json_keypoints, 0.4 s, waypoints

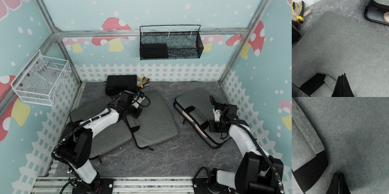R 291 -362 87, 44 -3 -90, -7 -100 0, 0. L 395 75 120, 52 -44 -73, -64 -77 0, 0. Camera -124 36 886, 63 0 -78, 0 -100 0
{"right": {"points": [238.3, -358.2, 194.8, 291.7, -351.9, 87.1, 290.4, -371.8, 87.1]}, "left": {"points": [331.9, 128.4, 206.8, 388.3, 67.4, 119.7, 401.2, 82.7, 119.6]}}

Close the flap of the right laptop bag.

{"right": {"points": [226.8, -351.8, 144.0, 281.8, -346.9, 37.0, 280.2, -366.8, 37.1]}, "left": {"points": [333.7, 126.7, 206.5, 390.3, 65.4, 119.7, 403.2, 80.7, 119.6]}}
